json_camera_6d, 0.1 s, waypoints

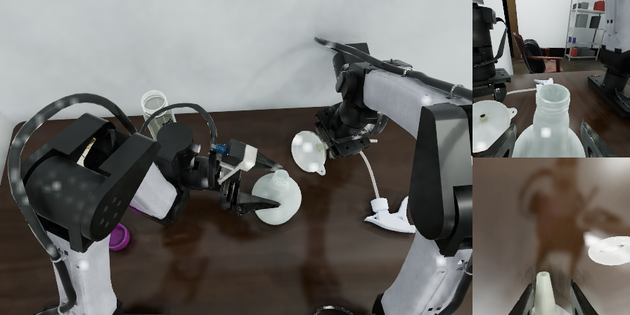R 193 -23 782, -7 38 92, 43 85 -31, 35. L 67 48 655, 98 17 -5, -18 87 -46, 65. Camera 720, -1 -43 -90
{"right": {"position": [0.193, -0.023, 0.782], "rotation": [0.900, -0.375, 0.223, 0.431, 0.847, -0.311], "gripper": 0.035}, "left": {"position": [0.067, 0.048, 0.655], "rotation": [0.030, -0.459, -0.888, -0.175, 0.872, -0.457], "gripper": 0.065}}

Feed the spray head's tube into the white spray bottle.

{"right": {"position": [0.213, -0.041, 0.718], "rotation": [0.866, -0.463, 0.189, 0.497, 0.835, -0.235], "gripper": 0.036}, "left": {"position": [0.033, 0.035, 0.641], "rotation": [0.063, -0.443, -0.894, -0.084, 0.890, -0.447], "gripper": 0.066}}
